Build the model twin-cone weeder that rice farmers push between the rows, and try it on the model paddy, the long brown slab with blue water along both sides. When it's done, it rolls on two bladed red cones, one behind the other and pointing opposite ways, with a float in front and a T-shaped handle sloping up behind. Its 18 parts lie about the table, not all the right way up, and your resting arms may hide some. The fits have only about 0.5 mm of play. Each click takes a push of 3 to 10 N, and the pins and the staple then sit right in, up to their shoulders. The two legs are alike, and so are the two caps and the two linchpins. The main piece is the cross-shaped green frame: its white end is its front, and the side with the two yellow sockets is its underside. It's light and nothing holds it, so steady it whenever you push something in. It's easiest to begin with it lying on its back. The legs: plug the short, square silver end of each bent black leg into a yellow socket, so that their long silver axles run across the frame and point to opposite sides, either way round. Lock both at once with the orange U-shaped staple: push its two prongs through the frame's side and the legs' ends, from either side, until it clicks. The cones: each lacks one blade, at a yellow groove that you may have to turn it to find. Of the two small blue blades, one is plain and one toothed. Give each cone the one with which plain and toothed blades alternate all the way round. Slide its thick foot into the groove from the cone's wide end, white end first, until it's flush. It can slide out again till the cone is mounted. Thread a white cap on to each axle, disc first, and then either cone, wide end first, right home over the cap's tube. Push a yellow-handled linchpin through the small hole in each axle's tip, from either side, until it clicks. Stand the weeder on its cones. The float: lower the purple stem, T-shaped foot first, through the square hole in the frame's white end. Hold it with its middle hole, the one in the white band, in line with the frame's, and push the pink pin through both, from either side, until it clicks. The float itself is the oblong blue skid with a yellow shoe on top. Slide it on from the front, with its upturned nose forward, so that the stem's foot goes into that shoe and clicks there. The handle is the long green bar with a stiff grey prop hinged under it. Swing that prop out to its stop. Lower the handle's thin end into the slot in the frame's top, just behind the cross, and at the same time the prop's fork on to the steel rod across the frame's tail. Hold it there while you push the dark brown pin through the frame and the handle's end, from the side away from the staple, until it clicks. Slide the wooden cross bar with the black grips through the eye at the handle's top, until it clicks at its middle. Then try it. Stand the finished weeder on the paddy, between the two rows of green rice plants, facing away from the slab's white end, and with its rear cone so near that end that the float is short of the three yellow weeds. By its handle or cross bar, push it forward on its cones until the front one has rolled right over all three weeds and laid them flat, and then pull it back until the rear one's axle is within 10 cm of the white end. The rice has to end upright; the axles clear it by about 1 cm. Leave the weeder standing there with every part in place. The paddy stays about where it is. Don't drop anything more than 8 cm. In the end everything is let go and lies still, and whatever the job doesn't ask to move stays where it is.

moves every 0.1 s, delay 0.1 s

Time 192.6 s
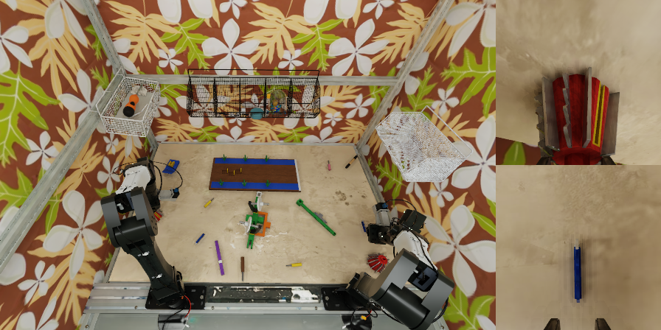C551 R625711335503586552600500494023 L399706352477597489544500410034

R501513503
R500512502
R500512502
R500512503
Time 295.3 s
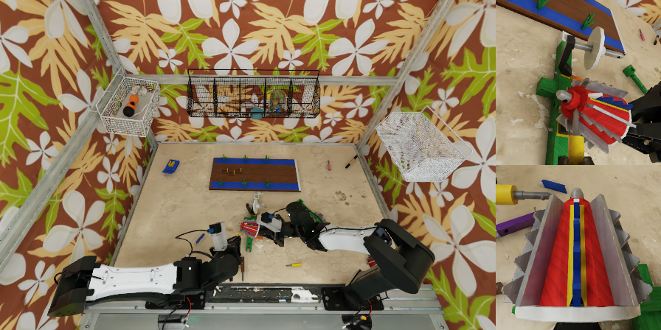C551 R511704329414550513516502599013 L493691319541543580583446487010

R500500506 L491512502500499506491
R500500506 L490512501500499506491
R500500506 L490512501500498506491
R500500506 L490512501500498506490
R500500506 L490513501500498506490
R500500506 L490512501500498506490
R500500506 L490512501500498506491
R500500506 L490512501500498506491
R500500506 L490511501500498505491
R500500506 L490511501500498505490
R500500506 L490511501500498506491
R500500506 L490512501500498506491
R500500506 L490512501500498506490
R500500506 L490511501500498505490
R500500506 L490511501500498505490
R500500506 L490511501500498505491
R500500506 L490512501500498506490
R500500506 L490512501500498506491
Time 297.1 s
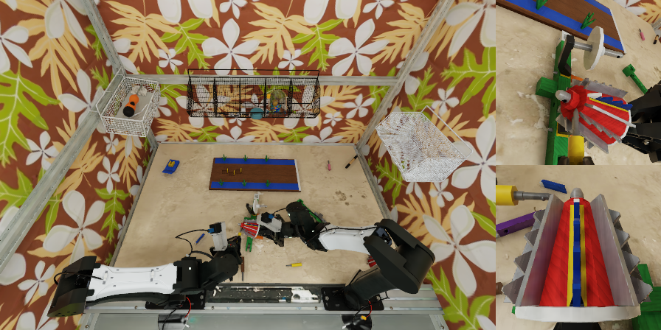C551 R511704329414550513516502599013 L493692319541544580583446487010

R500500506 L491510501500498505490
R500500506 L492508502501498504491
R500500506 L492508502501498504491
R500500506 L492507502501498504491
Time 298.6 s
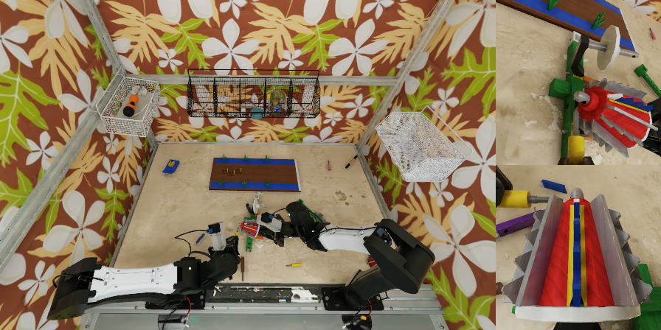C551 R511704329414550513516502599013 L490694320538545581585449488010

R500500506 L496503501
R500500506 L496503501
R500500506 L496503502
R500500506 L496504502
R500500506 L496503501
R500500506 L496503501
R500500506 L496503501
R500500506 L496504501
R500500506 L496504501
R500500506 L496504501
R500500506 L496503501
R500500506 L496503501
R500500506 L496503501
R500500506 L496504501
R500500506 L496504501
R500500506 L497504501
R500500506 L497503501
R500500506 L497503501
R500500506 L497502501
R500500506 L497502501
R500500506 L499500501501499500491
R500500506 L501499501
R500500506 L502497501501499498490
R500500506 L504495502501499497491
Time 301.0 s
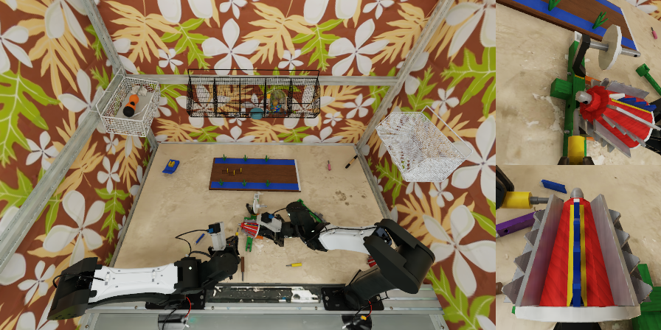C551 R511704329414550513516502599013 L490695320537545581586451488010

R500500506 L503495502501499497491
R500500506 L503495501
R500500506 L502495501
R500500506 L501496501
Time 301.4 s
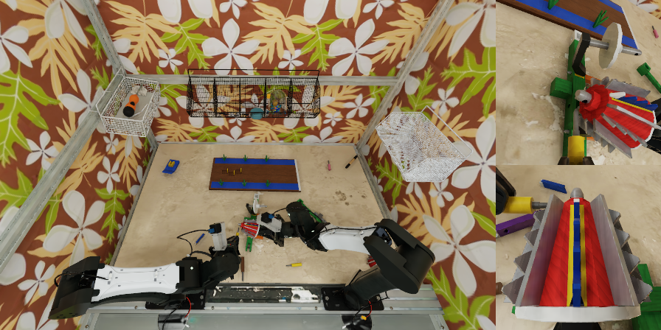C551 R511704329414550513516502599013 L491695320537545581586451488010

R500500506 L501496501
R500500506 L501496501
R500500506 L501496501
R500500506 L501496501
R500500506 L501496501
R500500506 L501496501
R500500506 L501496501
R500500506 L501496501
R500500506 L501496501
R500500506 L501496501
R500500506 L501496501
R500500506 L501496501
R500500506 L501497501
R500500506 L501497501
R500500506 L501497500
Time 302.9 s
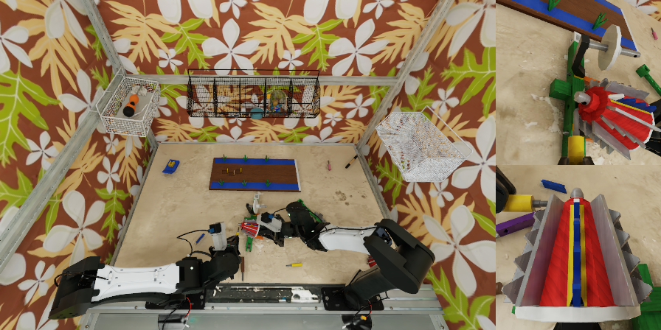C551 R511704329414550513516502599013 L491695321537544582586450488010

R500500506 L501498500
R500500506 L501498500
R500500506 L501498501
R500500506 L501498500
R500500506 L501498500
R500500506 L501498500
R500500506 L502496501500500498491
R500500506 L504495501501500496491
R500500506 L504495501501500497491
R500500506 L504496501
R500500506 L501498501
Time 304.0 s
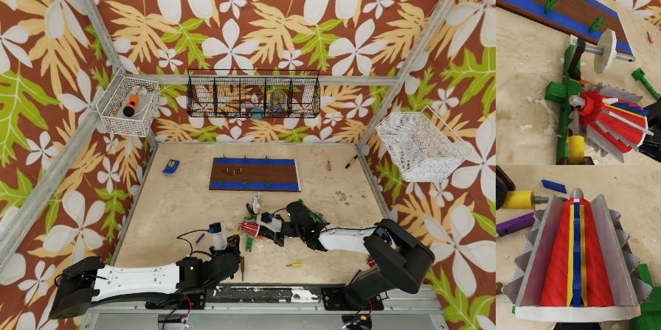C551 R511704329414550513516502599013 L492693321538543582585448488010

R500500506 L501499500
R500500506
R500500506
R500500506
R500500506
R500500506 L501499503
R500500506 L502498506
R500500506 L503499505
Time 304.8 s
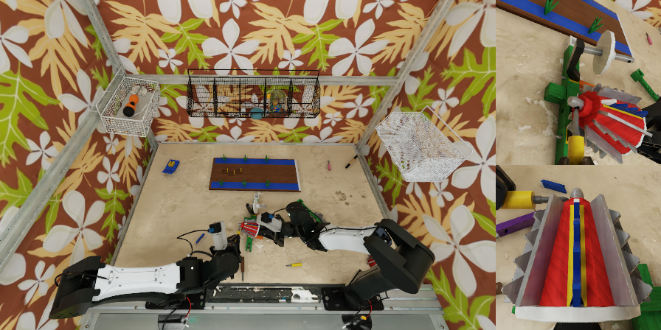C551 R511704329414550513516502599013 L492693322537542583585448488010

R500500506 L503499503
R500500506 L502499502
R500500506 L501498501
R500500505 L501498501
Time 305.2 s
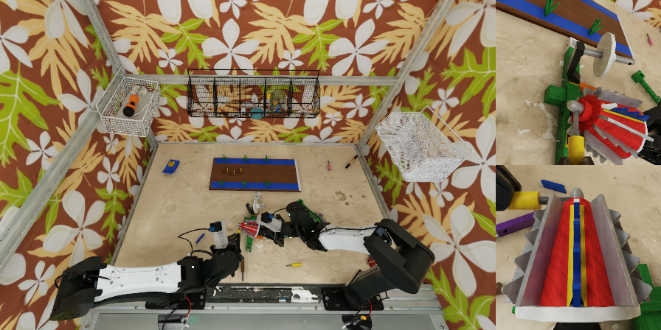C551 R511704329414550513516502599013 L492693322537542582585448488010

R500500506 L501498501
R500500506 L501498501
R500500506 L501498501
R500500505 L501498501
R500500506 L501498501
R500500506
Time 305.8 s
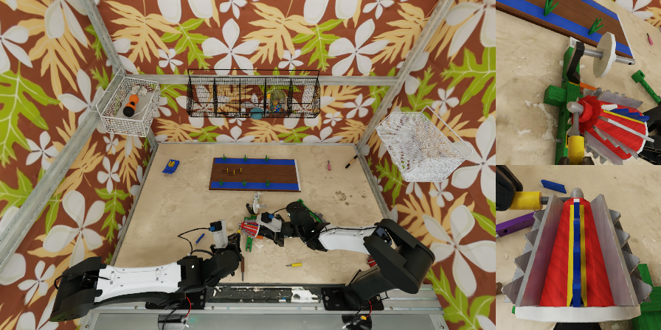C551 R511704329414550513516502599013 L492693322538543582585448488010

R500500506
R500500506
R500500506
R500500506
R500500505
R500500506
R500500506
R500500506
R500500506
R500500505
R500500505
R500500505
R498501496501497500490 L500497504501499499490
R496501486499493501490 L500495508501498498490
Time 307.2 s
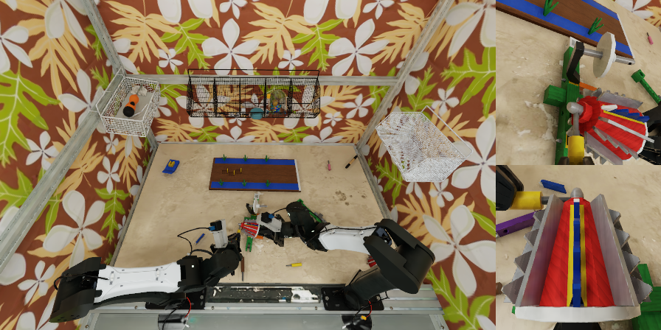C551 R511704329414550513516502599013 L492693323538543582585448488010

R495502478498489501490 L499492512502497498491
R494503470497486501490 L499490515503495497491
R495503472497486501490 L499490515504495497491
R495503473497487501490 L499490515504495497490
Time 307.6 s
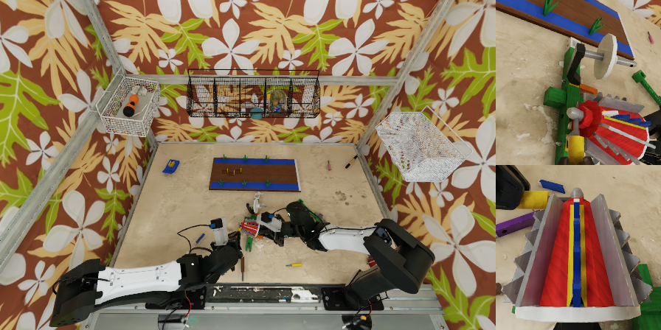C551 R511704330414550513516502599013 L492693325538544581585448488010

R493502464496482502490 L497487514506494496491
R492502454495478503490 L496484514507492495490
R491502446493474504490 L494481515508491494490
R491502437491470505490 L493478516508489493490
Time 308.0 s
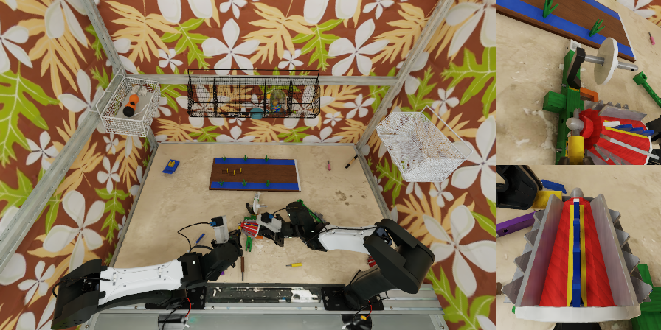C551 R511704329414550513516502599013 L493693326538544581585449488010

R491502438491471505490 L493478516508489493490
R492502438492471505490 L493478516508489493490
R492502438492471505490 L493478516508489493490
R492502438492471505490 L493478516508489493491
R493502451493476504490 L495482513507491494491
R494502463495482503490 L497486511506493495491
R493502462495482503490 L496486511506493495490
R494501471496486502490 L497489509505494495490
R496501478497489502490 L498491507504495496490
R496501484498492501490 L499493506503496496490
R496501484498492501490 L499493506503496496490
R498501488498494501490 L499494505503497497490
R498501491499495500490 L500495504502497497490
R499501494499497500490 L500496503502498497490
R500501497499498500490 L501497502502498498490
R500500499500499500490 L501498502
R500500500500500500490 L501499501501499498490
R500500503501501500490 L501500500
R500500503
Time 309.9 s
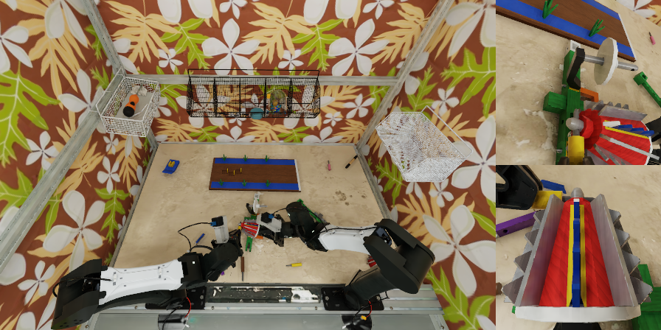C551 R511704329414550513516502599013 L493693326538544581585449488010

R500500503
R500500503
R500500502
R500500503
R500500502
R500500502
R500500502
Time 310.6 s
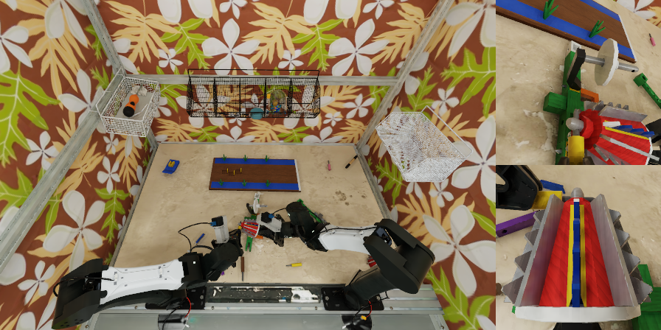C551 R511704330414550513516502599013 L493693326538543582585449488010

R500500502
R500500502
hold
hold
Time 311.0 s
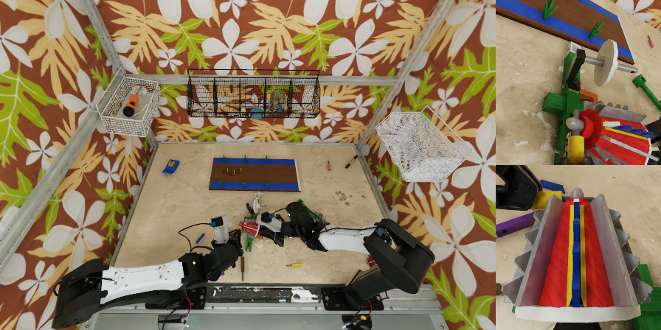C551 R511704330414550513516502599013 L493693326538543582585448488010

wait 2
R500500501500500500520 L501500500499500500520
R500500499500500500520 L501500500499500500520
R505496498500500500516 L498498494499501501516
R504482494502496504500 L494500486498502503500
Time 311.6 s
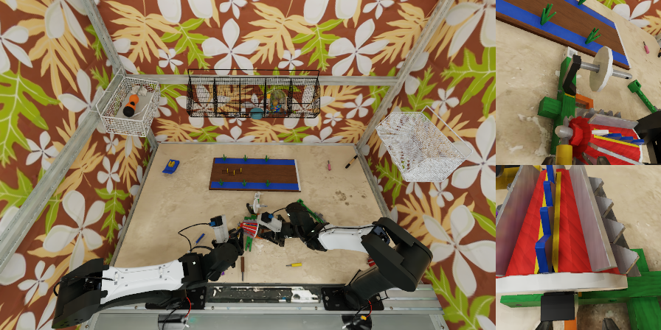C551 R514709331419556516521503598032 L493691327538539584583445488029

R511469493503495507500 L488497475497502505500
R516458491505494509500 L481498469496501507500
R519455488505493510500 L476503473495499514500
R518458484504491509500 L470509480495498520500
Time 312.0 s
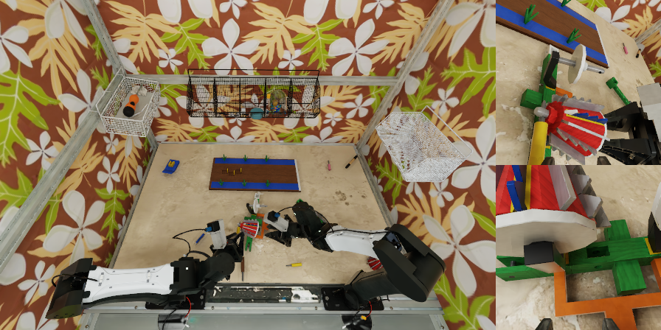C551 R522705332421557521527503596032 L494683317546535582577438484029

R515468482499496508500 L467518493495497528500
R513474480495500506500 L467524499495499534500
R511479480492505506500 L467526503495501536500
R511479485490509506500 L469525503494502537500
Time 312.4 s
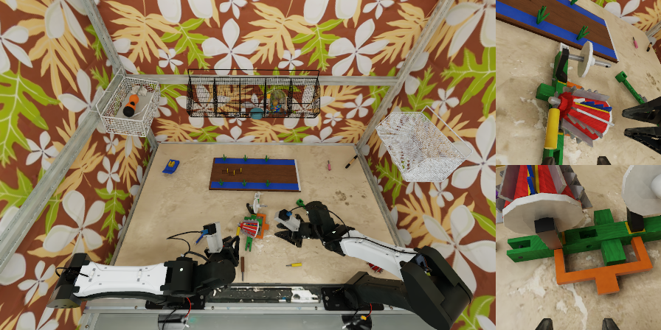C551 R530701329422559523533507594032 L488684317536543582586451488029

R512481489490512506500 L471525502492505537500
R513482491489514505500 L473524500489506537500
R513482491489514506500 L472524499488507536495
R513483491490515506500 L473524497486509535495
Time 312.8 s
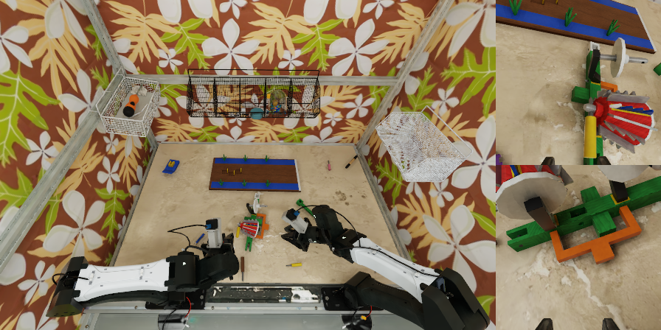C551 R537700327428563529550517585032 L483686320524553581596472489027

R513484491490515506500 L472524496485509533495
R513484491490515506500 L472523495483510532500
R513484493490516506500 L472523494481510532500
R513483493490516507500 L472523493479511531500
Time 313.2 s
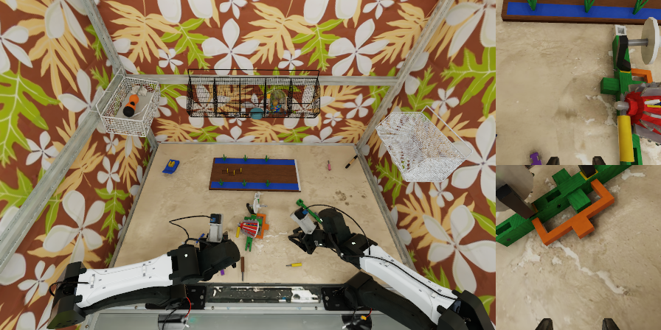C551 R545700324438569536568526569032 L478689323513566574599495487023

R512482493491516507500 L471523493477512531500
R512481494492516508500 L470523492475513530500
R511479495492516508500 L470523490473514528500
R511478497493517509500 L471521488471515524500
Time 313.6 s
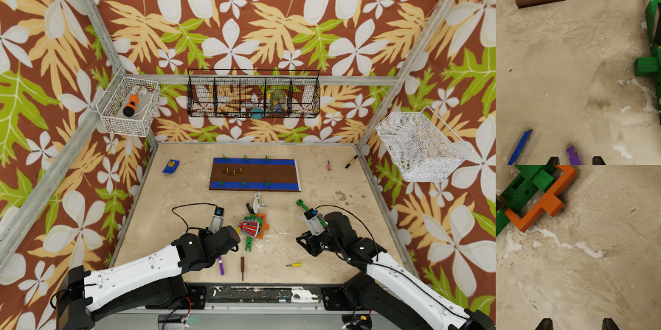C551 R552702322446575539580531551032 L472692326501576565598513482023

R510476497494517509500 L471521487469516521500
R509474498495517509500 L472520485468516519500
R508473499495516509500 L474520484467517515500
R509474499495517510500 L476519482467517512500
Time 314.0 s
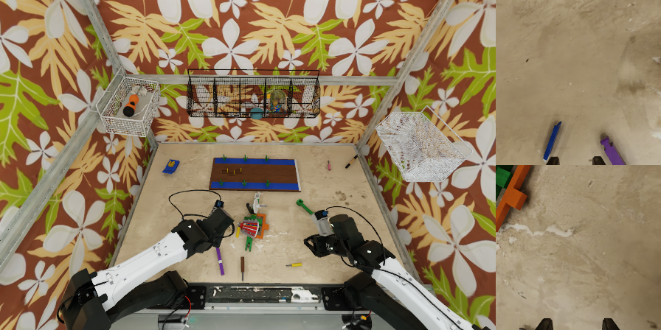C551 R560702320455580541589535529032 L465695329493587548593523471023

R509475499496517510500 L477518481467517508500
R509475498497517510500 L479517480467517505500
R508475499497516510500 L480516480467516502500
R509475499497517510500 L482514479467516499500
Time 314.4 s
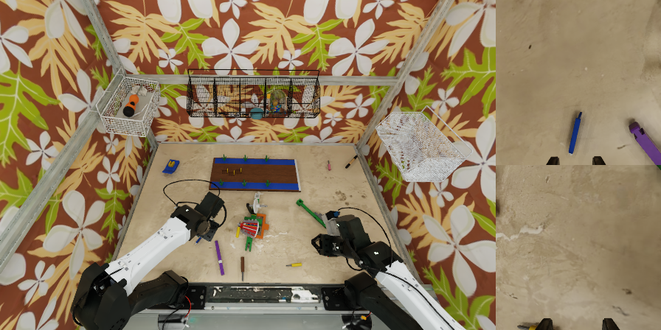C551 R567700319464583542592538505032 L458699331491595530588522459023

R509476500498517510500 L484513478468515495500
R508477499498517509500 L485512478469515492500
R508477500498516509500 L492509475475512492500
R508476500499516509500 L499505473480510493500
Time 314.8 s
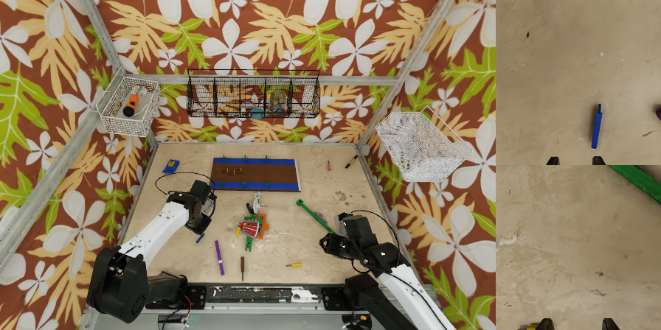C551 R574700317472587541591538481032 L451702334494599513585512449023

R509477501499517509500 L505502471484507494500
R509479500499517509500 L505501473485505495500
R509480501499517509500 L504500474486503496500
R509480502500516508500 L503500474486502496500
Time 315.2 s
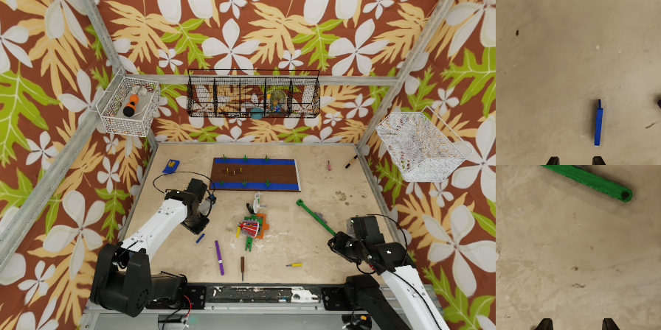C551 R581698315481590539583536457032 L452703333497599511582509444023

R509481502500516508500 L503501474486501497500
R509481503500516508500 L503501474487501497500
R510481503500516508500 L503501475487501497500
R510481503501516507500 L502501475487500497500
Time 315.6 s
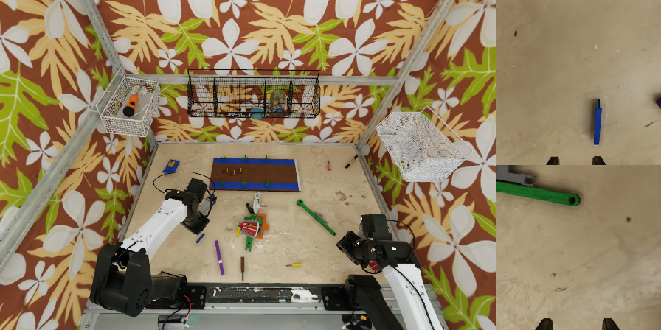C551 R588698313488593534569532436032 L452702333497599511582509443023

R511481504501517507500 L502501475487500497500
R512482504501518507500 L502501475487500497500
R513482505501519506500 L502501475487500497500
R513483505502519506500 L502501475487500497500
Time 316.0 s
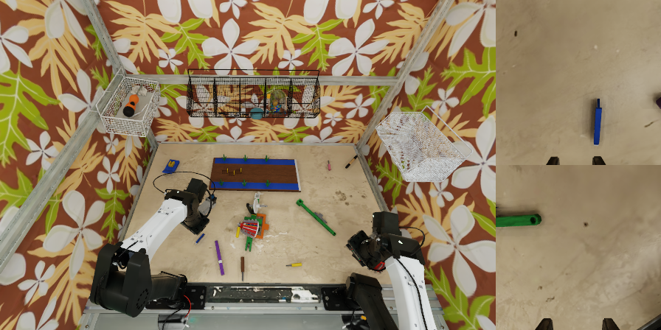C551 R595697310493596527551527418032 L452702332497599510582508443023

R515483506502519505500 L501501476488500497500
R518483506502520504500 L500501480489500498500
R519484507502520503500 L499502483491500499500
R519484507502520502500 L498501486493500500500
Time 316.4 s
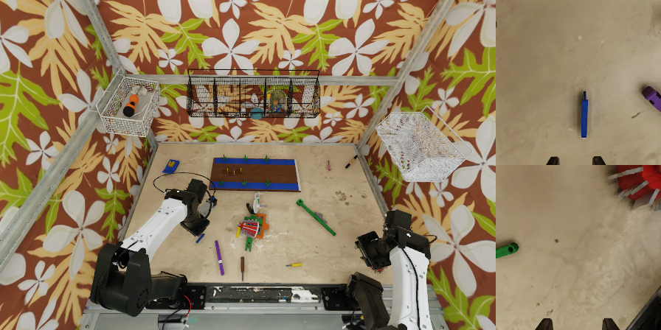C551 R602696308496598520528520406032 L453703330500600505582503443023

R519484507502520502500 L497501487493500501500
R520484508502520501500 L497501487494500501500
R521485508502521501500 L497501488494500501500
R522486508502522500500 L497501488494500501500
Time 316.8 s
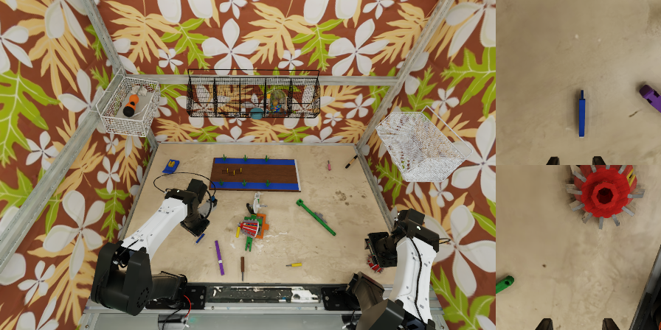C551 R609695307498599512504512401032 L453703329500600505582502442023

R523486507502522500500 L497501488494500501500
R524485507502522499500 L497501488494500501500
R517486510504515498500 L497501488494500501500
R516486510504514498500 L497501488494500501500
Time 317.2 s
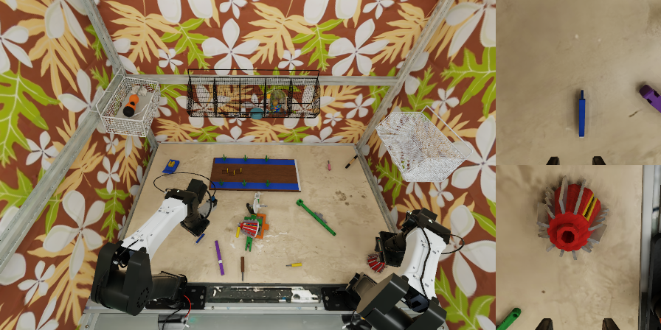C551 R616695305498600503481503402032 L453703329500600504582502442023

R515487510504513498500 L497501489495500501500
R516487509504514498500 L498500492496500500500
R514487510504512498500 L499500496
R512487510505510498500 L499500498
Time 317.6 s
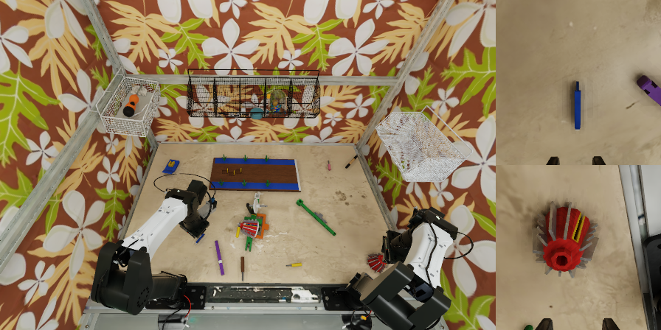C551 R621695304499600499467498405032 L453703327500600500582500442023

R511488510505509498500
R511488510505509498500
R510488510505508498500
R510488510506507497500
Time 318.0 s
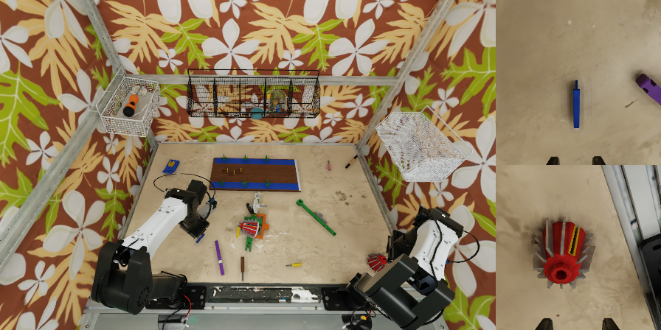C551 R624694303498600495458495409032 L453703327500600500582500442023

R506489511507505497500
R504489511507502497500
R503489513508501498500
R503489513508500498500
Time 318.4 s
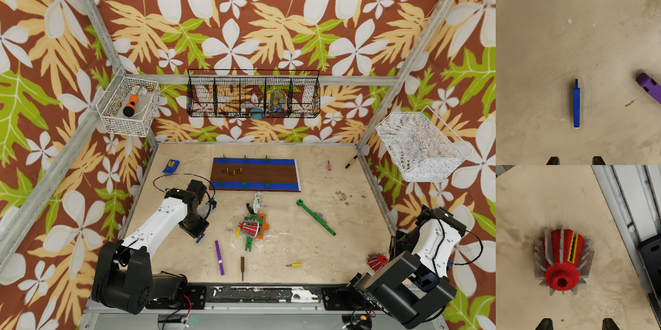C551 R625694303498600494455494411032 L453703327500600500582500442023

R502489513508500498500
R502489513508500498500
R502489513508500498500
R502489513508499498500
R502489513508499497500
R501489513508499497500
R501489513508499497500
R501489513508499498500
R502489513508499498500
R501489513509499498500
R501489513509499498500
R501489513509499497500
R501489514509499497500
R501489514509499498500
R501489514509499498500
R501489514509499498500
R501489514508499498500
R501489514509499497500
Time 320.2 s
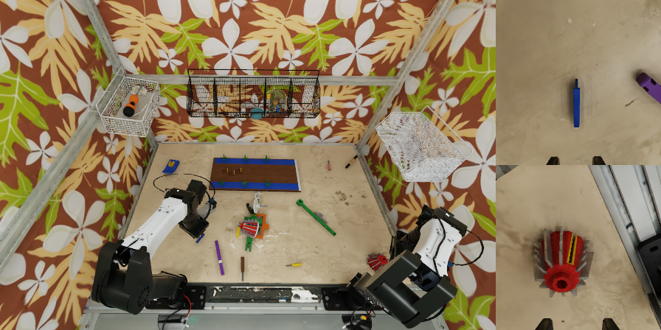C551 R625694303498600494454494411032 L453703327500600500582500442023

R500491512508499498500
R499492511507499499500
R499492511507499499500
R499492511507499499500 L500510499
R499492511507499499500 L500520498
R499492511507499499500 L499528497
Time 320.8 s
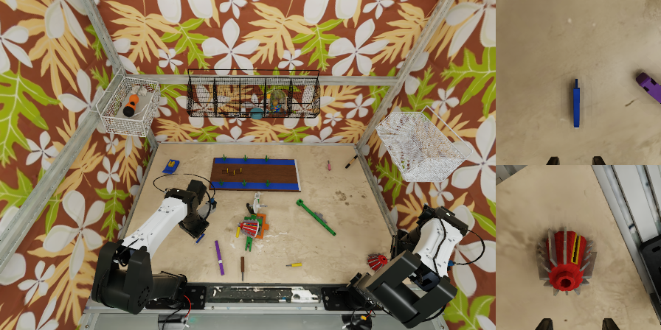C551 R626693303499600495454495411032 L453704327500600500582500442023

R499492511507499499500 L499531496
R499492511507499499500 L500526499
R499493510507499498500 L501517501
R499495507505499499500 L501515502
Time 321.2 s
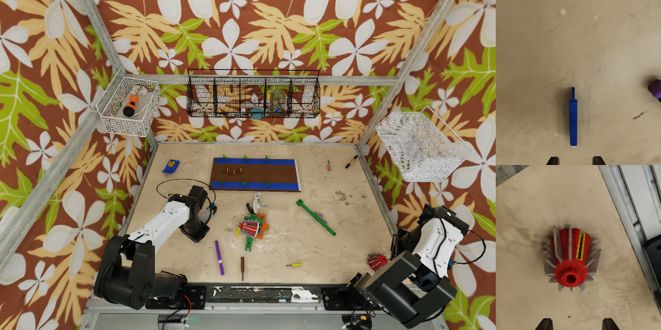C551 R626692305499600498454498411032 L452711325500600498582499442023

R500498504503500499500 L500514501
R500500503 L500516498
R501500503 L500513497
R501500503 L500513498
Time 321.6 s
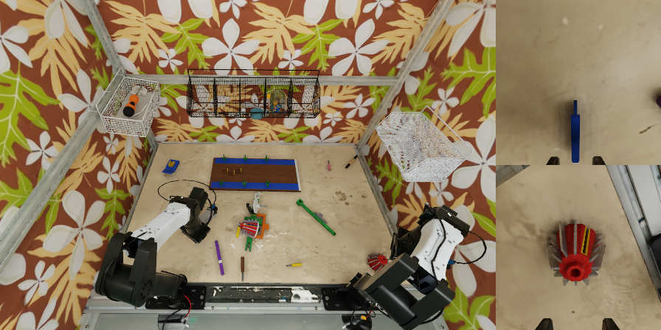C551 R625691305500600500454500411032 L452714326500600499582500442023

R501500503 L500513498
R501500503 L499515497
R501500503 L499513496
R501500503 L499509497
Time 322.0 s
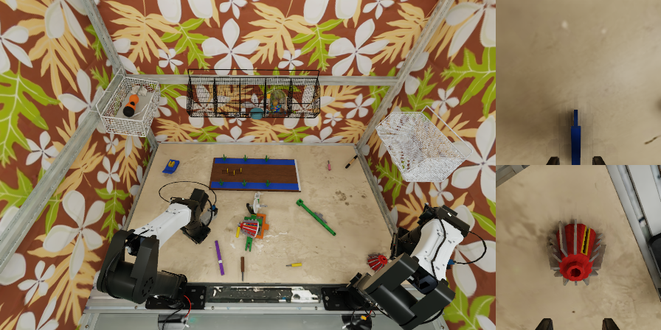C551 R625691305500600500453500412032 L452716326500600499582500443023

R501500502 L500507497
R501500502 L499506496
L499506496
L499506495
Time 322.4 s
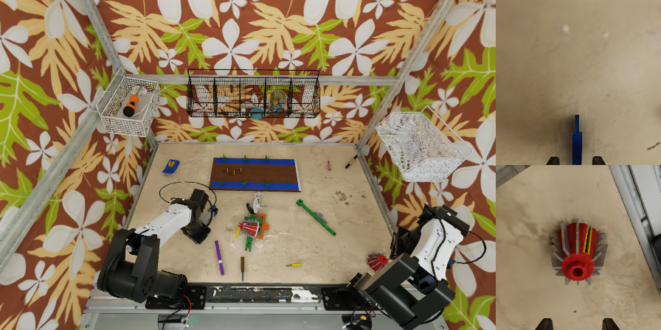C551 R625691306500600501453501411032 L453717327500600500582500443023

L499506495
L499506495
L499506495
L499506494
L499505495
L500503498
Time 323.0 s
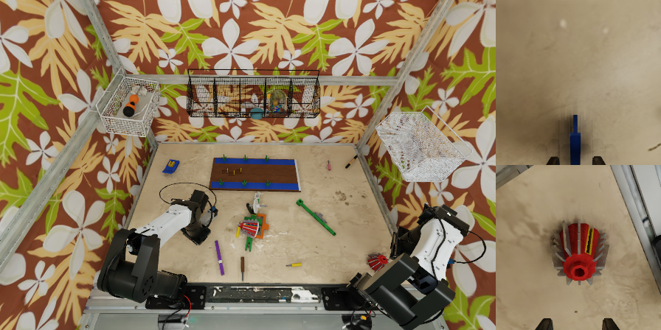C551 R626691306500600501454501411032 L452718326500600499582499443023

hold
hold
hold
hold
L500501498500500500477
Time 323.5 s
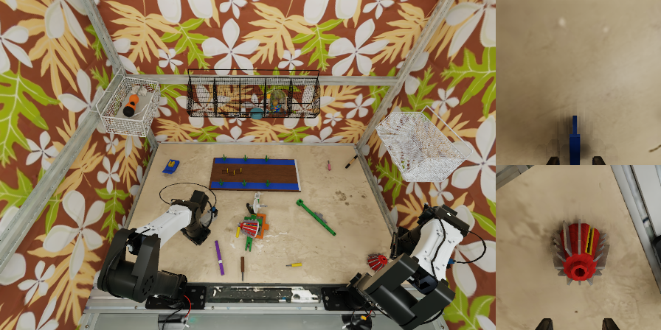C551 R626691306500600501454501411032 L452718326500600499582500443023

L500501498500500500477
L500500499500500500492
hold
hold
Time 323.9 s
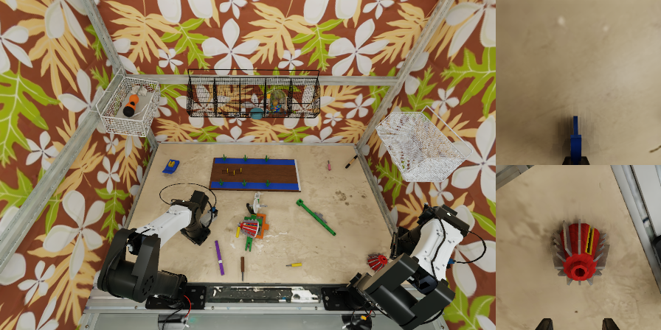C551 R626691306500600501454501411032 L452718326500600499582500443005

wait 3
L500493499
L500485499
L500485499
L501486502
L501490504502482500496
L501492504502464500496
